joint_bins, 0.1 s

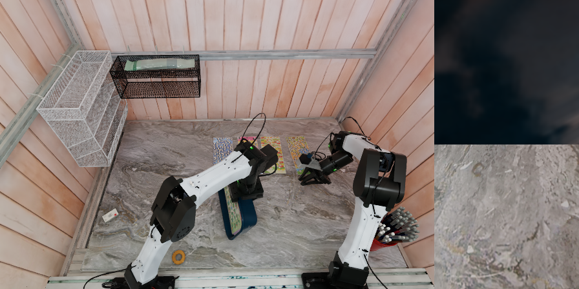R joints -13 125 92 -79 -40 -108, 349 -277 68, -14 69 -71, 98 1 -17, 19. L joints -53 124 116 -83 2 -61, 249 -29 127, -3 0 -100, 15 -99 0, 57. Camera -108 68 874, 63 -1 -78, -2 -100 -1

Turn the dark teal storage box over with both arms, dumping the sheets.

128 128 128 128 128 128 50 128 128 128 128 128 129 147
